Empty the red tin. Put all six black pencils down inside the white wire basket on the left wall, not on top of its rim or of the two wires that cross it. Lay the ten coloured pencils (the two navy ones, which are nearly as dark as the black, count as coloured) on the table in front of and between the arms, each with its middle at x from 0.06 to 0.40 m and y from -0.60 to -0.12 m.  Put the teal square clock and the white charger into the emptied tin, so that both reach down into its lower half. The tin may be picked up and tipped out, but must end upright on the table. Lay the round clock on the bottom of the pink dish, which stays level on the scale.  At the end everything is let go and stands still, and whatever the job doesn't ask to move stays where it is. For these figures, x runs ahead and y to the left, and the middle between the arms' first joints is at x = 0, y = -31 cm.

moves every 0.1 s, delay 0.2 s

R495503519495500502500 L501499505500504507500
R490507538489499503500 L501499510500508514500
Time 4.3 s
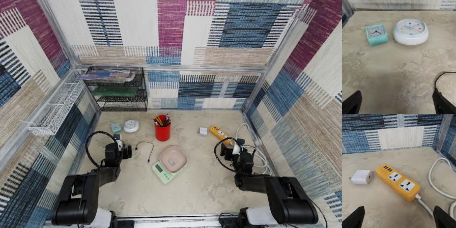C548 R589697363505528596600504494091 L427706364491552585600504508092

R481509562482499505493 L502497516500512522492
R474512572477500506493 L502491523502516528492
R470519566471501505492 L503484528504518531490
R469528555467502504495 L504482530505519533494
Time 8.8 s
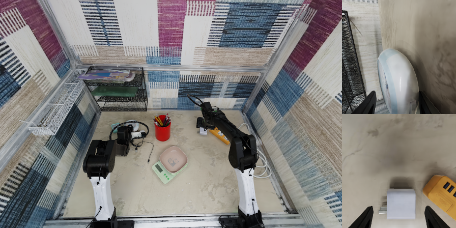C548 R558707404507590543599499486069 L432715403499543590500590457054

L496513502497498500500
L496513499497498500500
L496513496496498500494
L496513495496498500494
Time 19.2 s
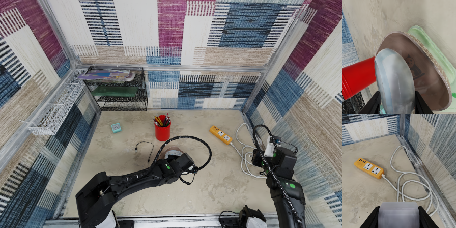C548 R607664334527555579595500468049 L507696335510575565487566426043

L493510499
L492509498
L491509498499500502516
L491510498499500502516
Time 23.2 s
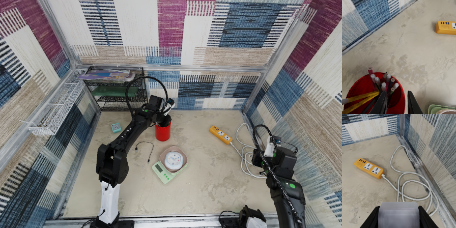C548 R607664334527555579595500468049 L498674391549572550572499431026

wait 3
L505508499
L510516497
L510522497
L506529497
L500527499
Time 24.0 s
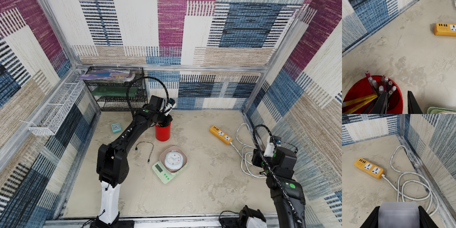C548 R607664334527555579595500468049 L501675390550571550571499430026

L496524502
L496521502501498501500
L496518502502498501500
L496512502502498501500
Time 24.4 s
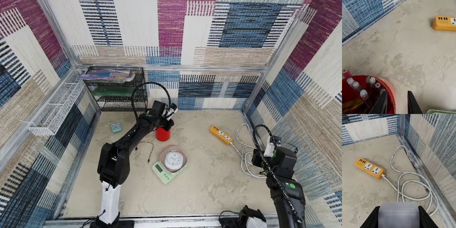C548 R607664334527555579595500468049 L502683389550572549571498430026

L495511500
L494509498499498502500
L494509498499498502500
L493509498499498502487
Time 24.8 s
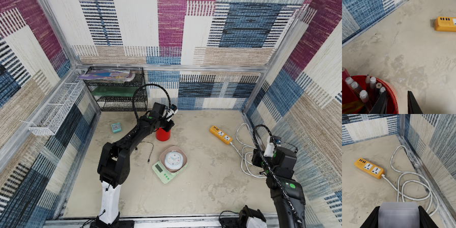C548 R607664334527555579595500468049 L503684391551570551571499430026

L494507498499498502487
L497501498500499501493
L499496499
L499496499
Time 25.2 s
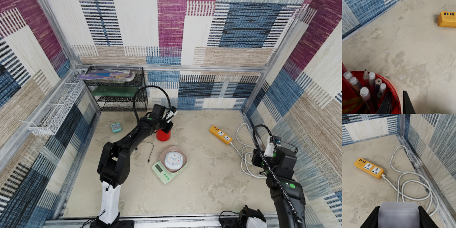C548 R607664334527555579595500468049 L502687390549571550572500431014

L499496499
L500496498500500500494
L500496498500500500494
L500497498
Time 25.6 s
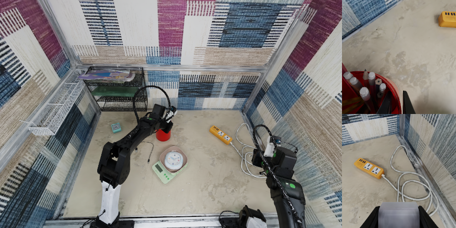C548 R607664334527555579595500468049 L502687390548571551572500431010

L499497499
L499497499
L500497499500500500491
L500497498500500500491
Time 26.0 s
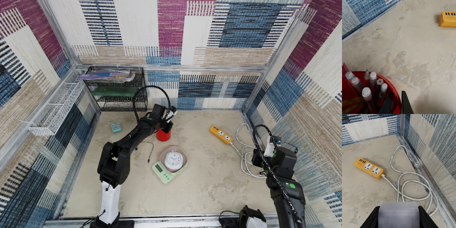C548 R607664334527555579595500468049 L502687390548571551572500431010

L500497499500500500491
L499497499
L500497500
L500497500
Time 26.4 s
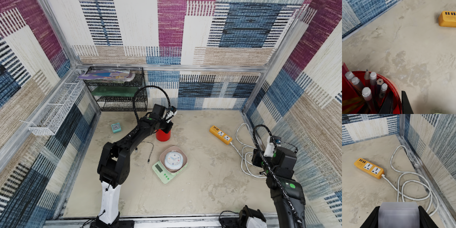C548 R607664334527555579595500468049 L501687390548572550573499431010

L500497501
L499488499
L498478496
L498474496
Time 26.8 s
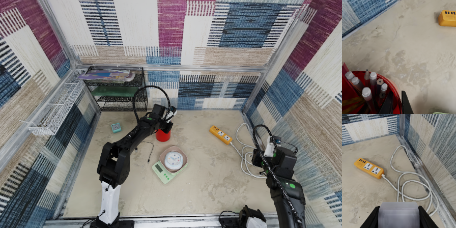C548 R607664334527555579595500468049 L501687389548573549573499431010

L499470498
L501472504505500498491
L503475506506500498491
L504478508506500497491
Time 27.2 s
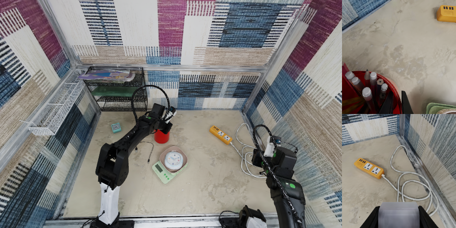C548 R607664334527555579595500468049 L500685386547575547573498431010

L504480509506500497491
L503479510506500497491
L504479510507501497491
L504481509506501498491
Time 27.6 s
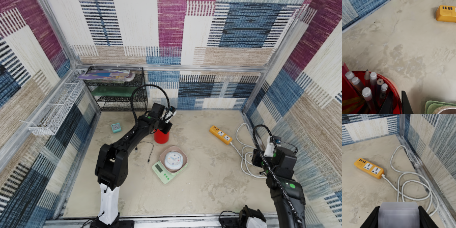C548 R607664334527555579595500468049 L500684386547575547573498431010

L503489506504501498491
L502494504503500499492
L502498502
L501499502
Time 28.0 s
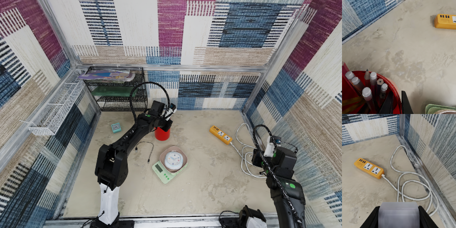C548 R607664334527555579595500468049 L500680388548573549573499431010

hold
hold
hold
hold
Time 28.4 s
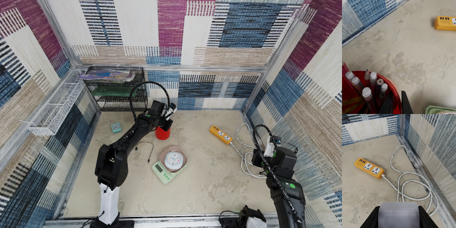C548 R607664334527555579595500468049 L501679388548572551573500431010

hold
L500502499
L499502499
L499502499
L499502499
L499502499
L499502499
L499502499
L500502499
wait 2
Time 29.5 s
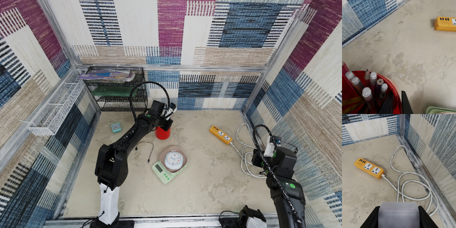C548 R607664334527555579595500468049 L501679388548572550573499431010

hold
L487501486500505500492
L474502473499510500492
L460502456499517500492
L451498450500521499492
L449499444500525499492
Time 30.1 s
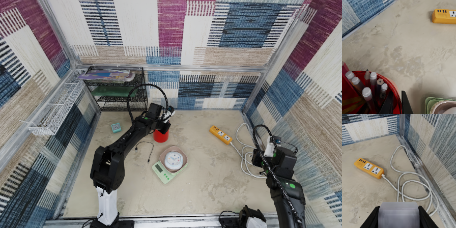C548 R607664334527555579595500468049 L491681379551573546567499426010

L453502438499529499492
L456506433497531498492
L457510429495532498492
L457511425494533498492
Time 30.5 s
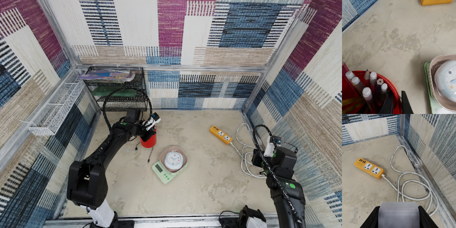C548 R607664334527555579595500468049 L474678366557572539554503416010

L458511423493533497492
L462510423492532495492
L466508424491531494492
L475505430491528493492
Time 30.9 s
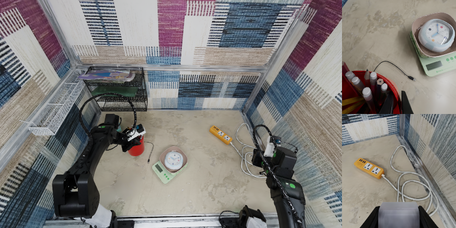C548 R607664334527555579595500468049 L455680349561575524532505405010

L482503436490525491492
L495507451490519490492
L503514464490513490492
L509517474489508490492
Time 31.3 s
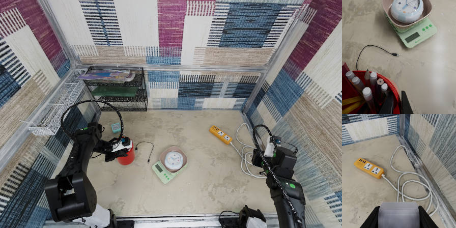C548 R607664334527555579595500468049 L443682335563577512511506401010

L510515480488504491492
L508509486489501491492
L507506489489500492492
L507504489489500492492
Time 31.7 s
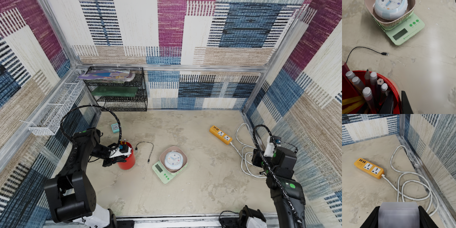C548 R607664334527555579595500468049 L444686331565576507503506400010

L507503489488499492492
L507503488488499492515
L507503488487499492515
L507502488488499492512
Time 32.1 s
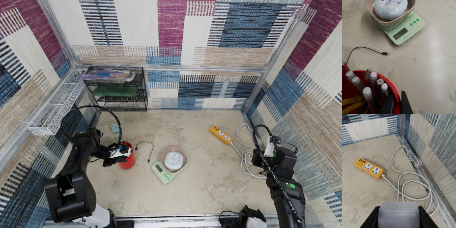C548 R607664334527555579595500468049 L444686331565576507503507400011

L508500488489499493500
L507498488491499495500
L505497490493500497500
L504498492495500498500
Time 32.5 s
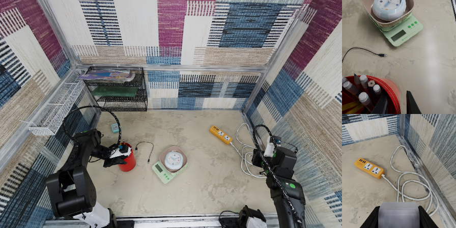C548 R607664334527555579595500468049 L445687330569573502504500400023

L502498495497500498500
L498498497499502507500
L495498498501504515500
L490498499502505525500
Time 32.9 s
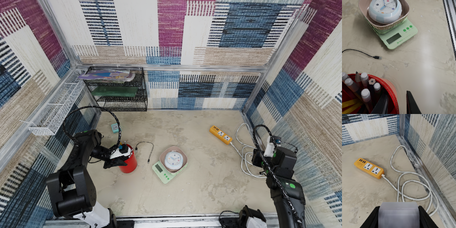C548 R607664334527555579595500468049 L445686328569572499503496400023

L486497498504506532500
L482497499505506536500
L478497501506505537500
L476499504506504538500
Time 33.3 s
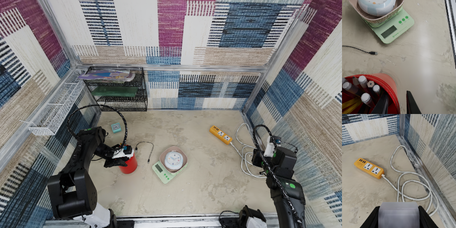C548 R607664334527555579595500468049 L445686326550586494495496400023

L475499505507504539500
L474498507508503540500
L474496510510503540500
L473495512512502539500
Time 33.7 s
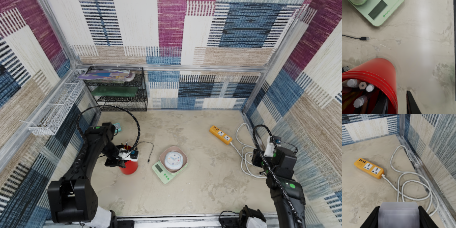C548 R607664334527555579595500468049 L443687324520597490486493401023

L472493514513502539500
L473492515514502536500
L475491515515502534500
L476492515515501531500
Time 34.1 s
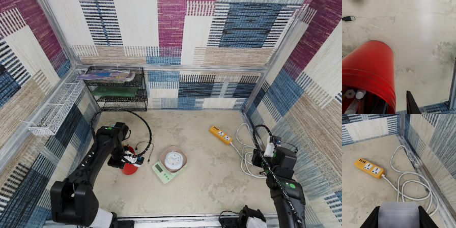C548 R607664334527555579595500468049 L440687324488599494480491402023

L478493515515501530500
L479492516516501528500
L481492516516502528500
L482493517517502527500
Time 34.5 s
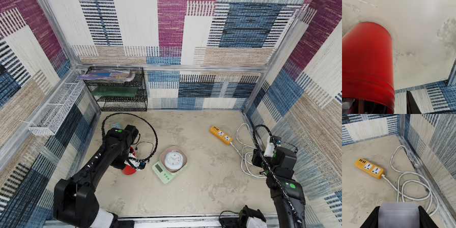C548 R607664334527555579595500468049 L437687324467594498477490403023

L482493517517502527500
L483493518517502526500
L484493517517503526500
L487493517515502522500
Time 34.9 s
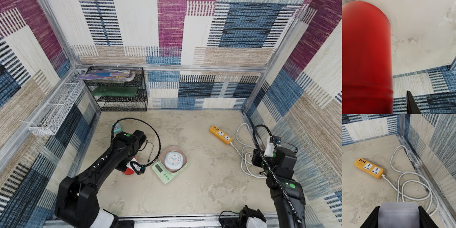C548 R607664334527555579595500468049 L434687325447585506474491404023

L488493516514502519500
L491494515512500513500
L493494513511500510500
L494493513510500508500
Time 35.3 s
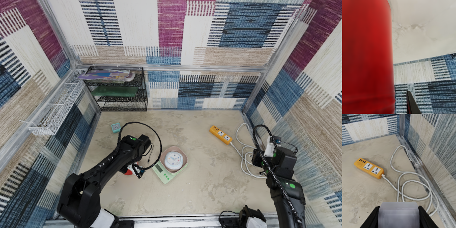C548 R607664334527555579595500468049 L432687326436576512472492404023

L495494512509501507500
L495494511509501506500
L496495511509501506500
L496495510508501505490
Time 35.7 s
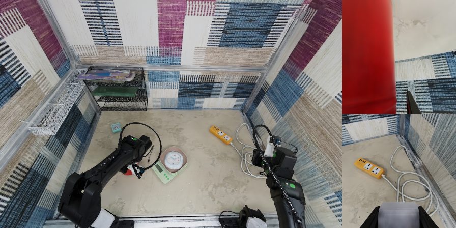C548 R607664334527555579595500468049 L431687327433573514473493404023

L497495509506500504490
L498496506504500502494
L498497503
L499498502
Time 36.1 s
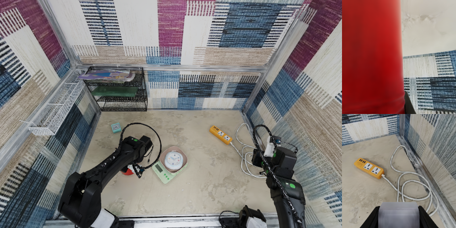C548 R607664334527555579595500468049 L431686329431570518472497404014

L499498501
L500499501501500500494
L500499501501500500494
hold
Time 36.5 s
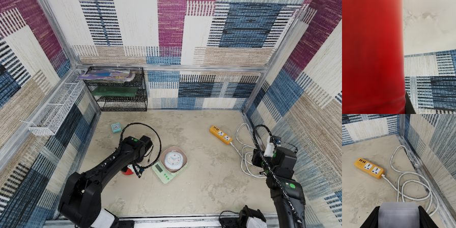C548 R607664334527555579595500468049 L430686329431570519472498404010

hold
hold
hold
L500499499500500500493
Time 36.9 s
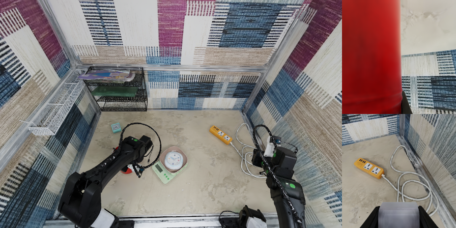C548 R607664334527555579595500468049 L430686329431570519472498404008

L500499499500500500493
L500499499500500500494
hold
hold
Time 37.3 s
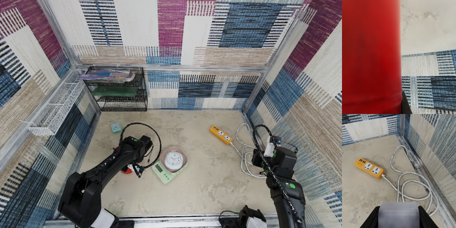C548 R607664334527555579595500468049 L430686329431570519472498404008

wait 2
L500488497
L500476496
L500468495
L501463495
L500469494
L499475493
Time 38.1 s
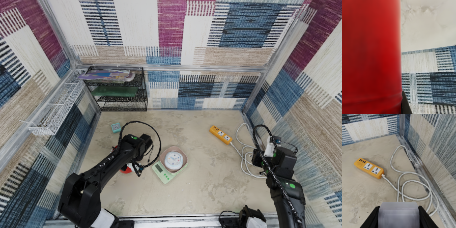C548 R607664334527555579595500468049 L431679329431569519472498404008

L498484494
L499489496
L500492497
L501492499
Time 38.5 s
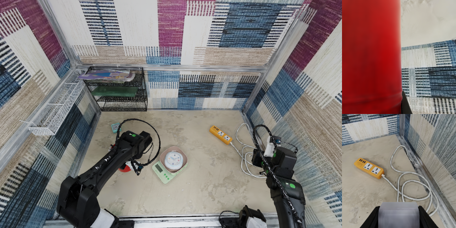C548 R607664334527555579595500468049 L430675328430569518472496404008

L501492499
L501492500
L501494500
L501496500
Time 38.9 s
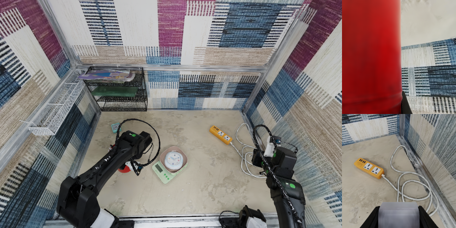C548 R607664334527555579595500468049 L430674327430569518472497404008

hold
hold
hold
hold
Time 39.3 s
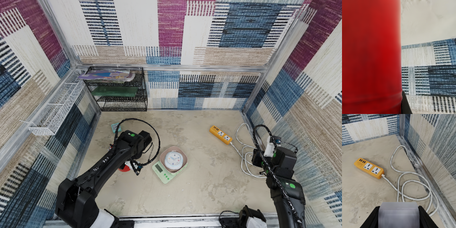C548 R607664334527555579595500468049 L430673327430569519472498404008

L507503501505497494494
L514504502509493488494
L524505504515489481494
L531505507519486475494
L536504509521483471494
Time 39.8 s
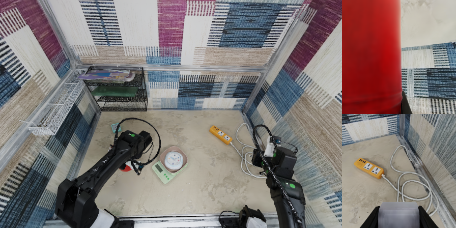C548 R607664334527555579595500468049 L433674327434573519477505403008

L539504509521482469494
L542502510521481468494
L544501510520481467494
L546497510518481465494
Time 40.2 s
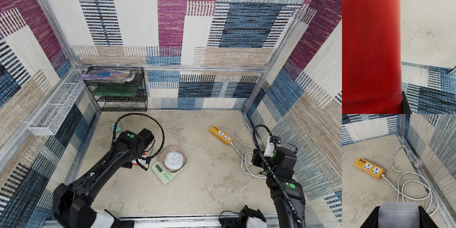C548 R607664334527555579595500468049 L442674328450583524496526403008

L549494512517481463494
L553491512515481462494
L556488513513481461494
L560488515511482460494
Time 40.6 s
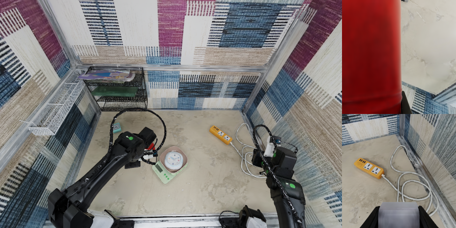C548 R607664334527555579595500468049 L453673328471591529522536409008

L563488516509483458494
L567489519508483457494
L571488521507484457494
L576487523506485456494
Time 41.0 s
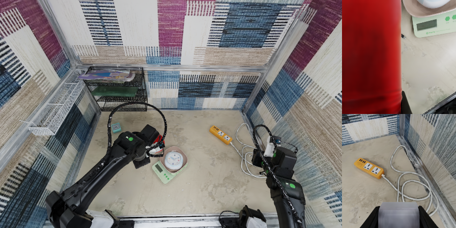C548 R607664334527555579595500468049 L468672329495595531548529418008

L579488525504486455494
L582492528502487455494
L584497529500489455494
L587504528497491456494
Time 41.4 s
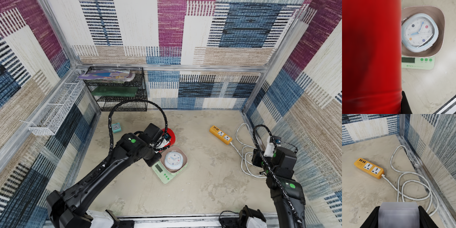C548 R607664334527555579595500468049 L485669332523591535569510428007

L589505528496492455494
L590502527496494454494
L591498525496496453494
L588493519494499453494
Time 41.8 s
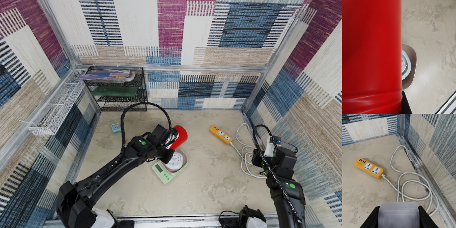C548 R607664334527555579595500468049 L505676336547582532576480439007

L585490513492502453494
L577487504491505455494
L570485498491507457494
L559481493493509461494
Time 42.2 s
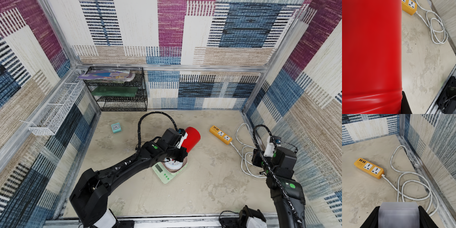C548 R607664334527555579595500468049 L526682338571566525568446450007

L550479491495510465494
L538476492499510470494
L530476493501509475494
L521477496505508480494
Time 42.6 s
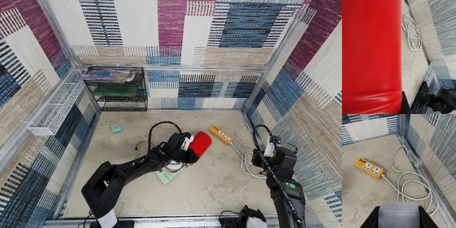C548 R607664334527555579595500468049 L539684334586549514550423460007

L516480498507507484494
L512484500508506487494
L510487500508506489494
L509489500508506490494
